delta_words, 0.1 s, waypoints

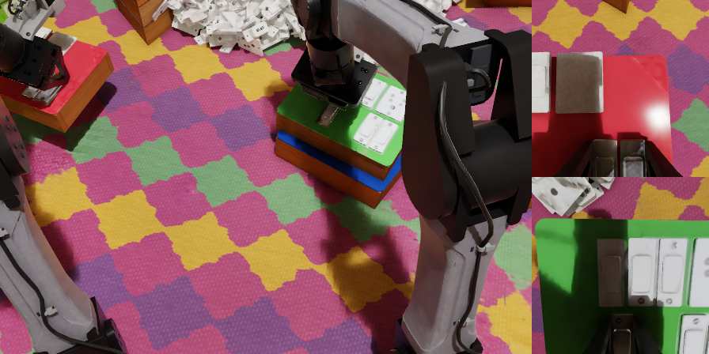R 109 594 522, 18 94 28, 85 -1 -52, 21. L -333 577 559, 19 88 43, 92 -1 -39, 46. Camera 710, 0 84 54, 100 0 0

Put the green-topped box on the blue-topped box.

R right 1 tipaway 0 close 21 L right 3 up 1 tipaway 0 close 45
